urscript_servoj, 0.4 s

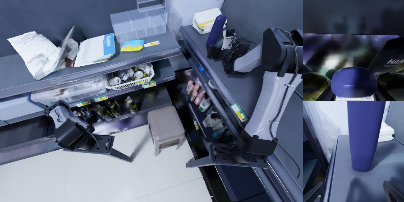R joints -5 132 67 52 -18 -3, 587 -305 588, 95 22 -21, 22 -98 -3, 92. L joints 55 204 87 81 31 16, 284 568 158, 82 26 -51, 34 -94 8, 55. Camera -84 -1 1078, 49 8 -87, 8 -100 -5
servoj([-0.0787, 2.2979, 1.1741, 0.9150, -0.3079, -0.0558]) # right
rq_move(1) # right
servoj([0.9668, 3.5534, 1.5117, 1.4119, 0.5409, 0.2792]) # left
rq_move(103) # left

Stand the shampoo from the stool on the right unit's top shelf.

servoj([-0.0399, 2.2214, 1.0167, 1.0460, -0.4788, -0.0773]) # right
rq_move(0) # right
servoj([1.1222, 3.4664, 1.3489, 1.4551, 0.7882, 0.5057]) # left
rq_move(217) # left
